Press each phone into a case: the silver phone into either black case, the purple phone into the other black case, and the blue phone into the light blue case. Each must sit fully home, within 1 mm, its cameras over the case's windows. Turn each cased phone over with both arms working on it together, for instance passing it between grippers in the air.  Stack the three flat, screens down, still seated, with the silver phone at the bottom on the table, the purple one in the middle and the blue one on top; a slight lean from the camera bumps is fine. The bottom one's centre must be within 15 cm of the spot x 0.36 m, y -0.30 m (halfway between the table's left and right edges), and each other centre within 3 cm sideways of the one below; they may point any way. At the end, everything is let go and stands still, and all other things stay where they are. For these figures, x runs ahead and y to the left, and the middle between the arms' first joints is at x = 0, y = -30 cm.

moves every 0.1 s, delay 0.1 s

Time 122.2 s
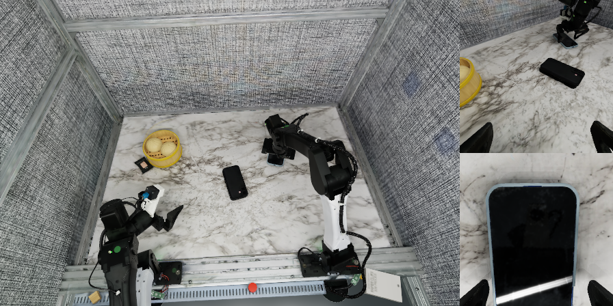C557 R550728397510594531596499471094 L448686327556537574579500439094

R497504500
R497504500
R498504500
R499504500
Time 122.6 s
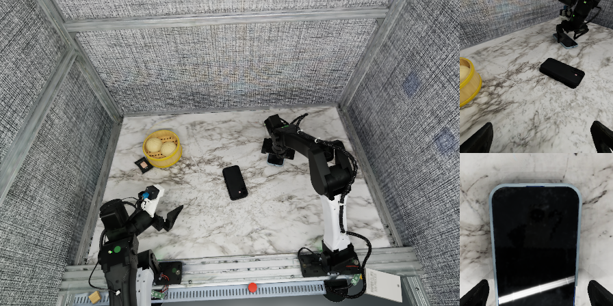C557 R549728397510594532596499471094 L448686327556537574579500439094

R500504500
R501504500
R501504499
R500504499
R501504499
R501504499
R501503499
R500503499
R500504499
R499505498
R499504498
R499504499
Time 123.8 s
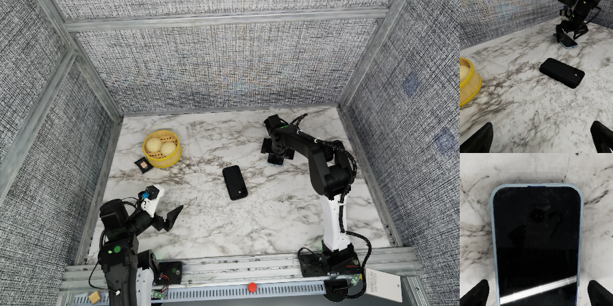C557 R549728397510594532596499471094 L448686327556537574579500439094

R499503499
R499502499
R499502499
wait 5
R500500500500500500466 L505502502496501497500
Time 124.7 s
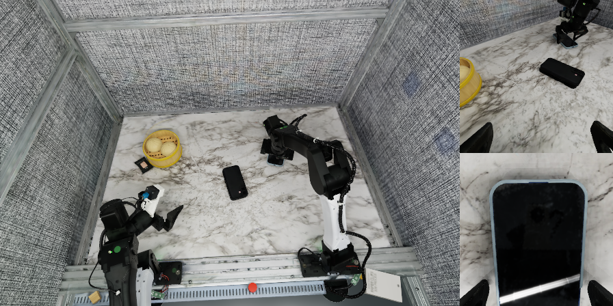C557 R549729397510594531596499471094 L448686327556537574579500439094

R500500500501500500466 L510503505492502494500
R500500500501500500482 L518504510486503490500
R500500500500500500487 L520504515482502488500
R500486499500500501487 L521501519481500487500
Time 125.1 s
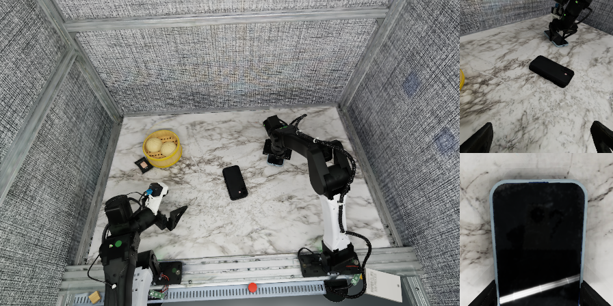C557 R549729397510594532596499471074 L454690328565542563574483435094

R500472499500500501487 L520496522482499487500
R495463494501500509490 L520492523483498487500
R491454490501499517490 L521492523484499486500
R483450486503499525490 L522492522484499486500
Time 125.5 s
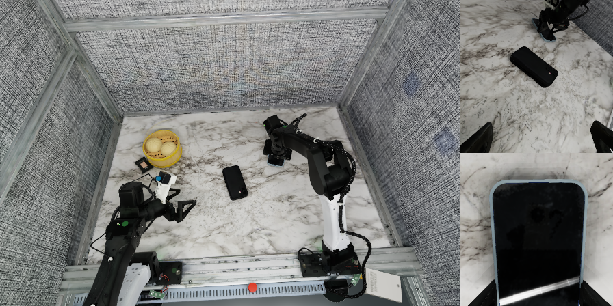C557 R547728394507596528596501472074 L461692333573546551569457441094

R479447484505499529490 L524492521483500485500
R476450483507499531490 L526490520483502484500
R472453485508499533490 L528489520484503482500
R469456487508499534490 L529489518483503482500
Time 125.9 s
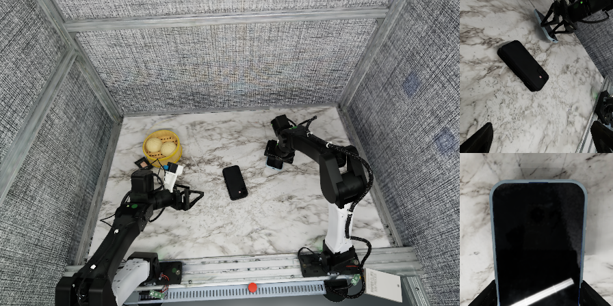C557 R544721385485595526593522470074 L467696339579547540561436454094

R467456489509499535490 L530488516483504481500
R466455490510499535490 L530486517483504481500
R466453490511498535490 L530487517483504481500
R465452490512498536490 L530488516482505481500
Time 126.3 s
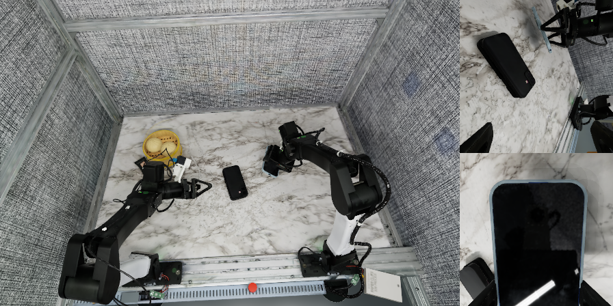C557 R538718376462589525583545467074 L476697344587541529549418469094

R465450491512498537490 L530488515482505481500
R464449491512497537490 L530487515482505481500
R464448492513497537490 L530487515482505481500
R464446492514497538490 L530487515481506480500
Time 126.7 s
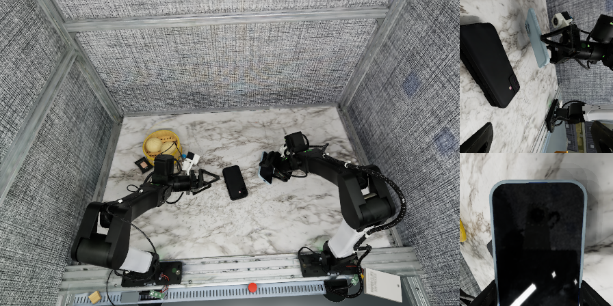C557 R531715368440575526567566464074 L484699349593531519533407488094

R464445490514496538490 L529487515481506480500
R463443490515496538490 L529487514481506480500
R463440490516495538490 L529485514482506481500
R463439490517494537490 L527484514483506482500
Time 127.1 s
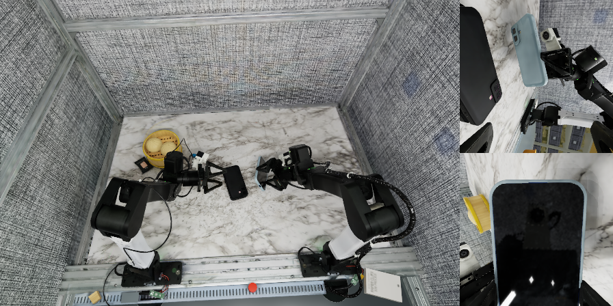C557 R525714360423557530544581461074 L492701355598517510516402511094

R467438492517494534490 L523483512486505483500
R472438496518494530490 L519483509489504485500
R479443501518494523490 L512483504494503489500
R482449500517494520490 L507483501498502493500
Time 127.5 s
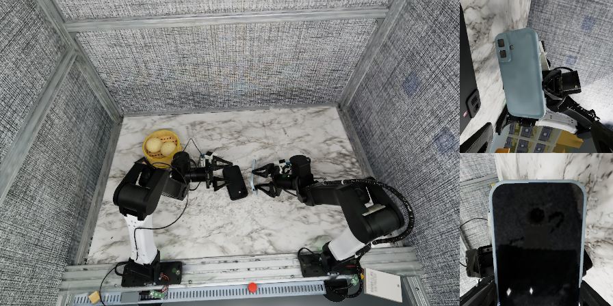C557 R518708356412536532523590462074 L499701359600505506503404526094

R484457498515495517490 L503484500501502496500
R485463495513494516490 L502489500502501497500
R486465494513494515490 L502492500
R487464496514495514490 L501494500
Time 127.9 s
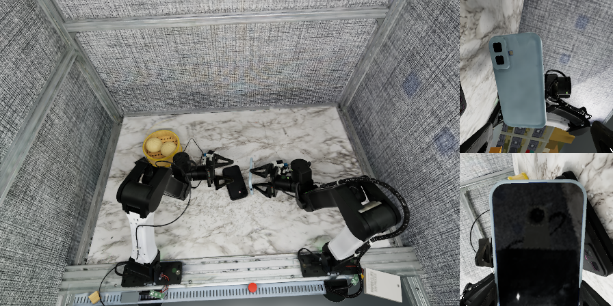C557 R516705354409526533513592463074 L499698359600501505500404526094

R488463495515495514490 L502496500
R488463496515495513490 L501498500
R491465499514496511490
R493467500514496509490
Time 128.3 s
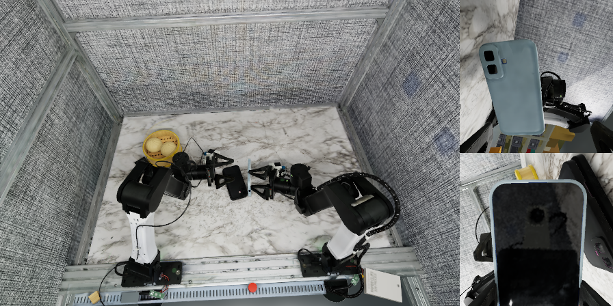C557 R514703352407519532507593464074 L499697359600500505499403525094

R495469501514497507490
R495472501513496506490
R496474501513496505490
R496475501512496504490
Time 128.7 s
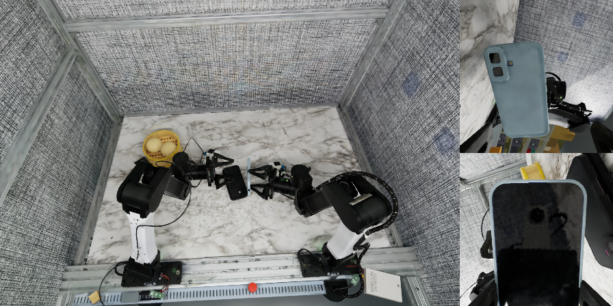C557 R513701352407516533504594466074 L499697359600500505499403525094

R496477501511497504490
R497479501510498503490
R497482502509498503490
R498485502507499502490
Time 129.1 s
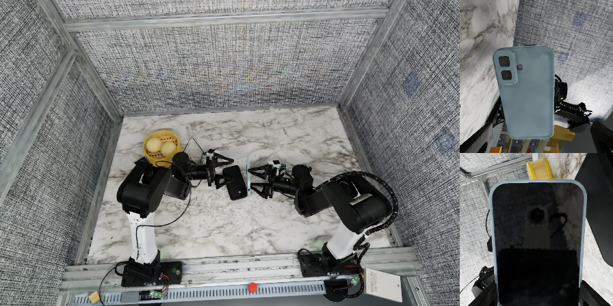C557 R513698352406512531503596471074 L499697359600500505499403525094

R498488503505499501490
R499493502503500501490
R500496502
hold
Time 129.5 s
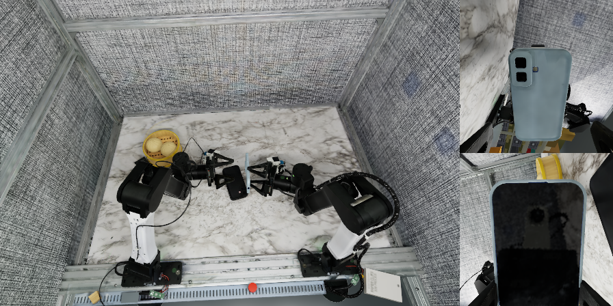C557 R512695353405509530501597476074 L499697359600500505499403525094

R501502500
R501502500
R501502500
R501502501
R501502500
R501502500
hold
R500502500
hold
R500502500 L508501500501501500500
R501502500 L515500500
L522500500503502500500
L522499500503501500500
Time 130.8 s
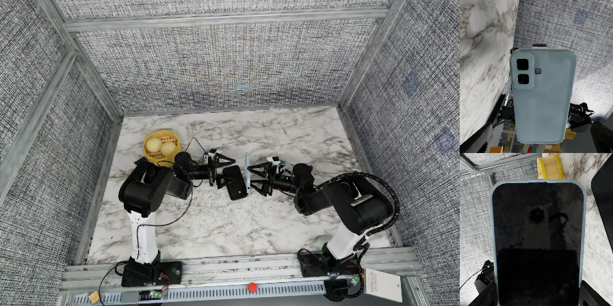C557 R512695353405509530501597476074 L503697358600500502500403523094

L519500502
L514500503502499500500
L512500504
L507500504
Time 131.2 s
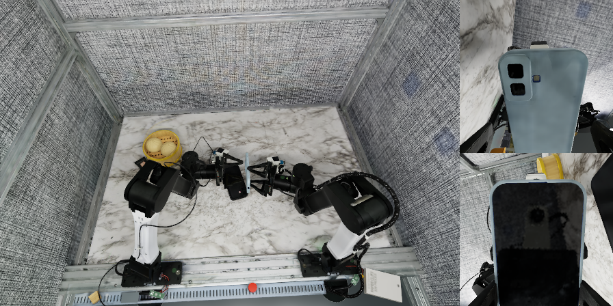C557 R512695353405509530501597476074 L508697358600500500500402520094

L507500504
L508500503
L510500503
L511500502
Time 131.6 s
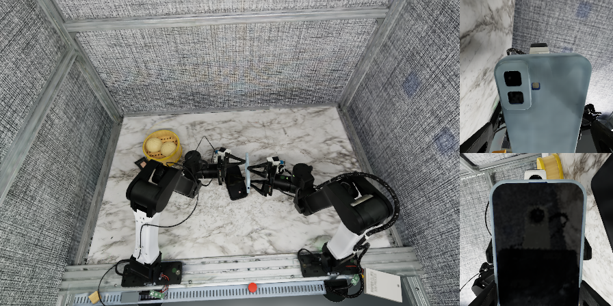C557 R512695353405509530501597475074 L511697358600500500500402520094

L507500503
L504500503
L502500504
L501500503
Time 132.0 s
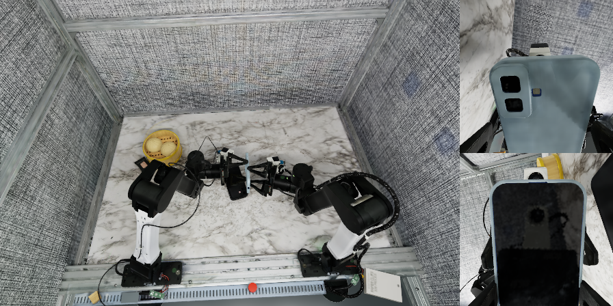C557 R512695353405509530501597475074 L512697358600500500500402520094

L501500503
L501500503
L501500502
hold
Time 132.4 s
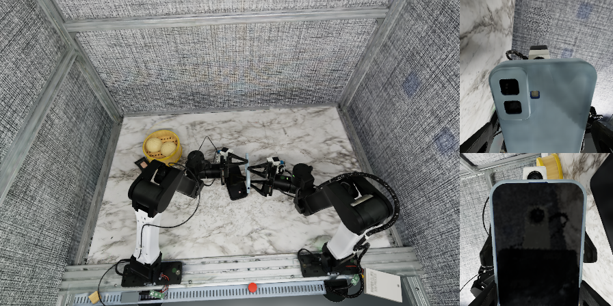C557 R512695352405509530501597475074 L512697359600500501500402520094

hold
hold
hold
L500499500500501500466
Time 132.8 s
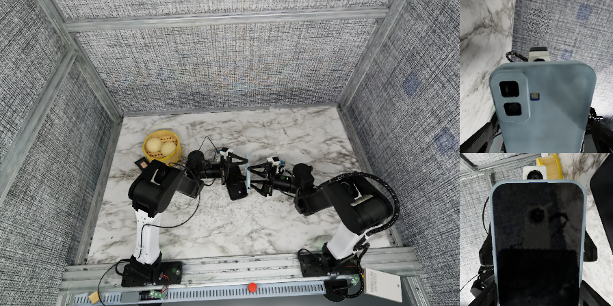C557 R512695352405509530501597475074 L512697359600500502500402520094

L500499500500501500466
L500499500500501500482
L500499499500501500487
L500499499500501500487
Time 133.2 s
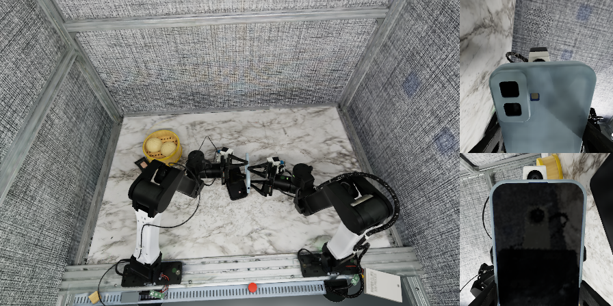C557 R512695353405509531501597475074 L512697359600500502500402520074

L500500499500501500487
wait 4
R500500500500500499522
R500500500500500499522
R500501500500500499516
L500496500
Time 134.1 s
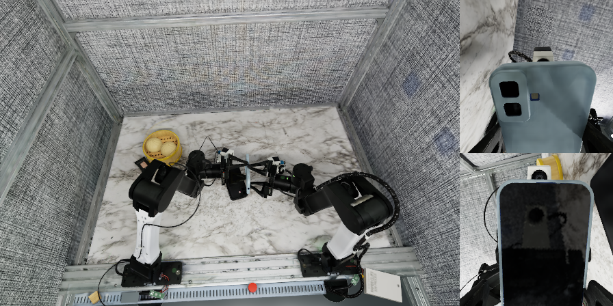C557 R512695353405509531501597476094 L512698359600501501501402522074

L500495501
L500495501
R511501500 L500495501
R523500500 L500495501
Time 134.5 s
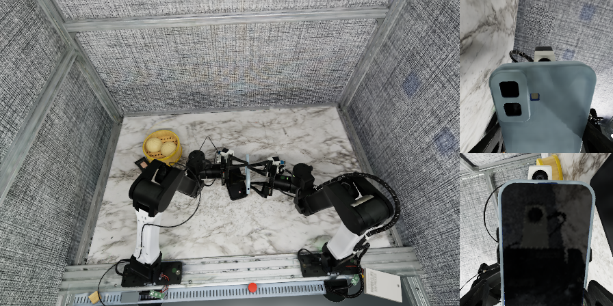C557 R512695352405509531502597476094 L512698359600501500501402522074

R535501499 L495495501502499501490
R542503496 L490496501502499504490
R535504492498496500500 L488497500502499505490
R534505490498495500500 L487497500501499510490
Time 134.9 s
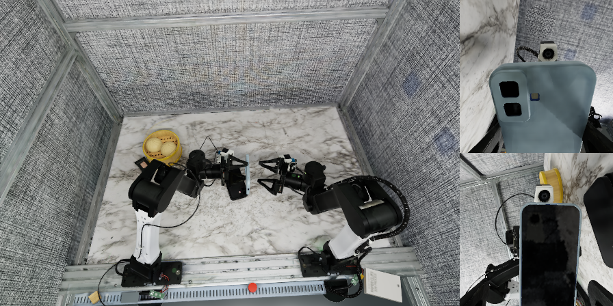C557 R526694356407509536500597477094 L512698359600504501503402520074

R535504488498494500500 L488501500500499515490
R533505489498494500500 L490505498498500517490
R519505488497494500500 L490509499498500521490
R504506487497493501500 L489515501497498525490
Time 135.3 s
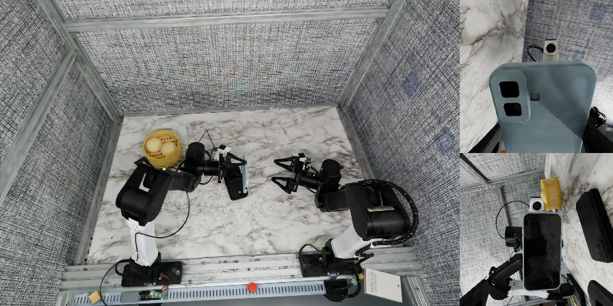C557 R537694356407508536500598478094 L510696360599516500516403517074

R498506489497494501500 L487520500496497529490
R498505492497496501500 L485522498496497531490
R498506494497497501500 L485523495495498532490
R499506494497497500500 L484522492495499533490
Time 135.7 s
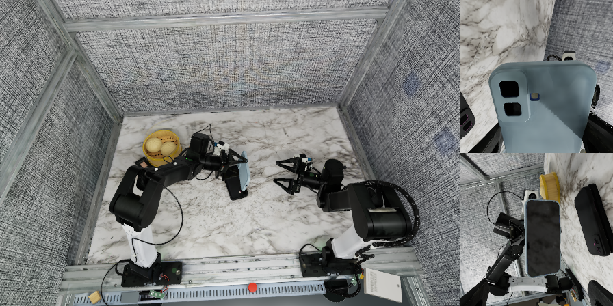C557 R537694355406508533501597478094 L508700364591540504539410518074

R499505495497498500500 L485520490495500532490
R499505497497499500500 L485521488495500532490
R499504498 L484524488494499533490
R500503500 L483528489493498533490
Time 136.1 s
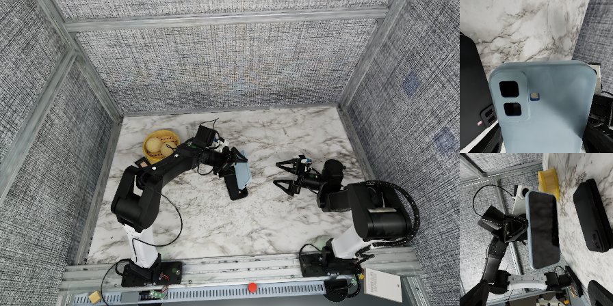C557 R537694353405508531501597476094 L506701365577563506562423517074

R501502500 L482530490492498534490
L481530490492498534490
L479528490492497534490
L478526489493497535490
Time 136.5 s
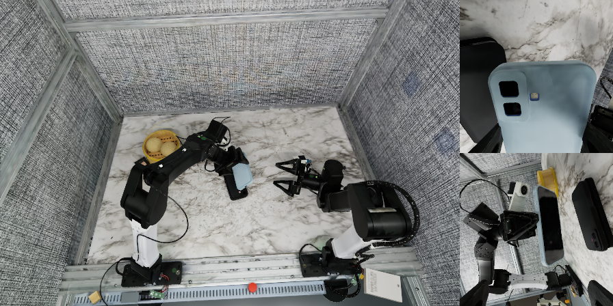C557 R537695353405509531501597475094 L506706366557582505580443519074

L477525488493497535490
L476524488493497535490
L475524487493496536490
L473523487492495536490
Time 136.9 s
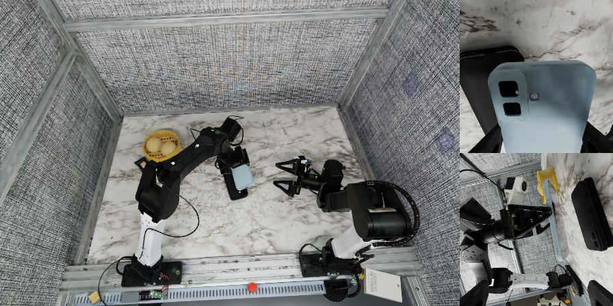C557 R537695353405509531501597475094 L506710367534594506592466520074

L473522486492495531490
L472520484492496526490
L471518483492496522490
L474516484493496520490
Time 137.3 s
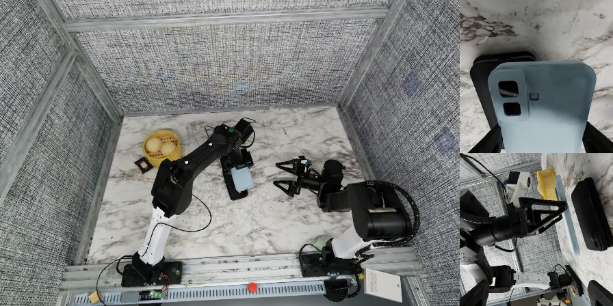C557 R537695353405509531501597475094 L504714367515599504596484521074

L477515486494496519490
L480513485494497516490
L480510485494497514490
L480508485494497512490
